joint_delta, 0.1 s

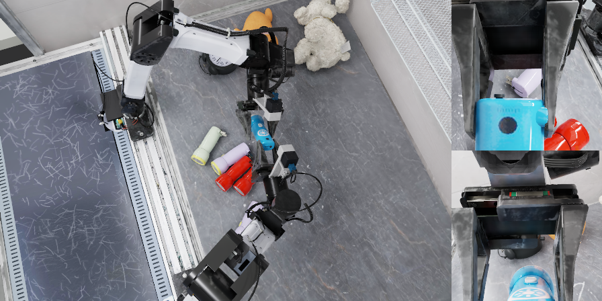R joints 28 105 40 66 -53 15, 309 13 177, 16 99 0, 95 -16 -26, 38. L joints -18 110 84 -59 63 70, 305 48 167, -25 -86 -44, -96 16 23, 62. Camera 112 -235 1051, 10 29 -95, 94 -33 0

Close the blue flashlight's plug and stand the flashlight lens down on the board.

R500500504504498497462 L500500500500500500501
